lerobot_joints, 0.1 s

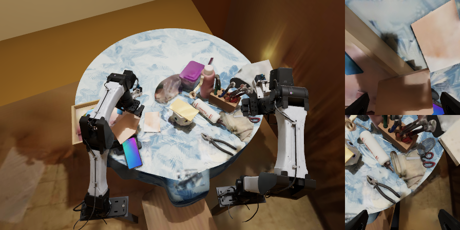R joints -14 76 97 -84 -5 -12, 271 -360 297, 46 -1 -89, -2 -100 0, 95. L joints -17 133 130 -87 1 13, 430 177 112, 1 -1 -100, -50 -86 1, 95. Camera -139 -7 942, 54 -3 -84, -9 -100 -2
{"right_j1.pos": -13.6, "right_j2.pos": 76.5, "right_j3.pos": 96.7, "right_j4.pos": -83.8, "right_j5.pos": -5.4, "right_j6.pos": -11.5, "right_grip.pos": 100, "left_j1.pos": -16.9, "left_j2.pos": 132.9, "left_j3.pos": 130.0, "left_j4.pos": -86.5, "left_j5.pos": 0.7, "left_j6.pos": 13.0, "left_grip.pos": 100}

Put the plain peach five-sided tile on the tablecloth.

{"right_j1.pos": -13.6, "right_j2.pos": 76.5, "right_j3.pos": 96.7, "right_j4.pos": -83.8, "right_j5.pos": -5.4, "right_j6.pos": -11.5, "right_grip.pos": 100, "left_j1.pos": -17.0, "left_j2.pos": 133.2, "left_j3.pos": 130.3, "left_j4.pos": -86.5, "left_j5.pos": 0.6, "left_j6.pos": 13.1, "left_grip.pos": 100}
